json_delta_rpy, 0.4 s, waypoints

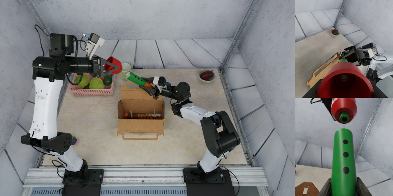R 350 -4 339, 21 95 24, 89 -29 35, 35. L 337 112 466, 36 -83 -42, -73 -53 43, 62. Camera -140 -36 950, 55 1 -83, 0 -100 -2

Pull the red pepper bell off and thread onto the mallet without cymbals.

{"right": {"grip": 0.00}, "left": {"position": {"x": -1.3, "y": 0.6, "z": 4.7}, "rotation": {"roll": -0.1, "pitch": -1.2, "yaw": 0.2}, "grip": 0.22}}
